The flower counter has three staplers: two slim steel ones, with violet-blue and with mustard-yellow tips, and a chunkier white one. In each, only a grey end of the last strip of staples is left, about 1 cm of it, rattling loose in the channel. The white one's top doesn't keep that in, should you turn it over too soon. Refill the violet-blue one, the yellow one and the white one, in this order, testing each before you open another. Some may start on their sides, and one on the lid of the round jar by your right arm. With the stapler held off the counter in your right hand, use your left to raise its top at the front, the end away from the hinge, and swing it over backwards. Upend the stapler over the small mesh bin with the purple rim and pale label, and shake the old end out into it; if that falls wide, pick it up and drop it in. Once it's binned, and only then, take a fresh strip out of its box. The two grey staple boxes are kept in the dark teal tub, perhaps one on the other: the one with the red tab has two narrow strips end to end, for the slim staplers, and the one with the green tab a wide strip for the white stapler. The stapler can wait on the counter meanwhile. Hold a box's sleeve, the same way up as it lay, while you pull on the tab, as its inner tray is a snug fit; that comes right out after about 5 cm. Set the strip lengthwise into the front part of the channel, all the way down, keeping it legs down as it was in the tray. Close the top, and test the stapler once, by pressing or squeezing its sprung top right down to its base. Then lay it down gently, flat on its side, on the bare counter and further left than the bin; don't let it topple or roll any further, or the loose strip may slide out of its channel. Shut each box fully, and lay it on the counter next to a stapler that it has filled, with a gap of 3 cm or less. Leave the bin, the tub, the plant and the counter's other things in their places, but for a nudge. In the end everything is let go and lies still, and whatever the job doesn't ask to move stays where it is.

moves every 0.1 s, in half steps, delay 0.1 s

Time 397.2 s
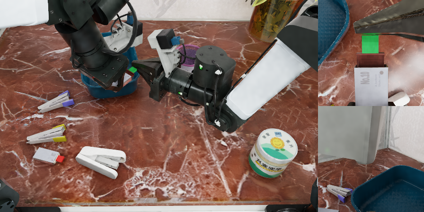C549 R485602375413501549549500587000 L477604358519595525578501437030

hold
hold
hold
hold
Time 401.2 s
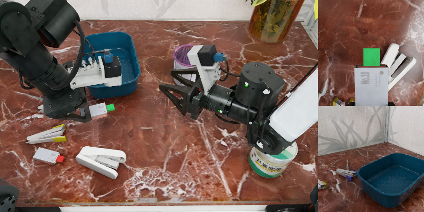C549 R505602363413501548548501587050 L464608338533594510525501403030

L469552419493562498500
L474558422495562495500
L477562425495562495500
L481570433494562493500
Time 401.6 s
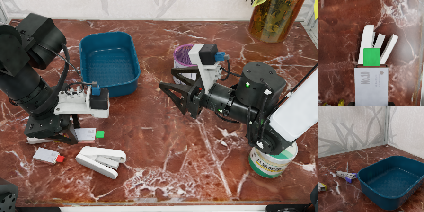C549 R505601363413501548548501587050 L459615330533594501502500400030

L485576442494562493500
L493584454496562493500
L498590466498560490500
L502564475499544490500
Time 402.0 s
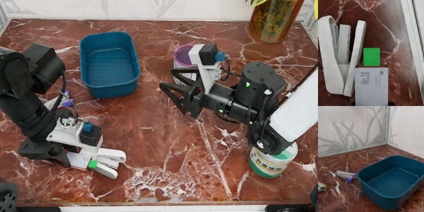C549 R505601363413501548548501587050 L456627323532594489474497403030

L504550483501528489500
L507540488501516489500
L504542484498510492500
L503540479494506493500
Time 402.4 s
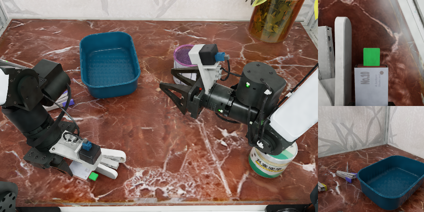C549 R505601363413501549549501587050 L456636323531594486460500408030

L503530481494504493500
L503522479494502493500
L502516477492502494500
L499510473490502494500
